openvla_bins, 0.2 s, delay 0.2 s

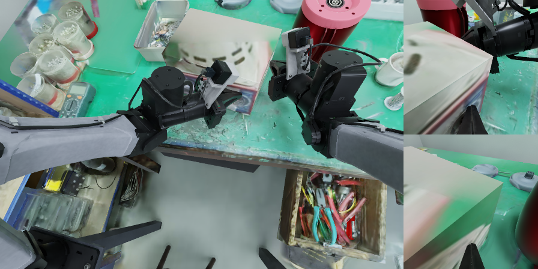R 181 -175 489, -29 -71 65, 94 -35 3, 0. L 83 -92 463, 91 -28 32, 39 85 -35, 0. Camera 517, -10 -34 -93

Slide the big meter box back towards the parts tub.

126 139 122 130 128 130 0 115 129 129 128 129 125 0
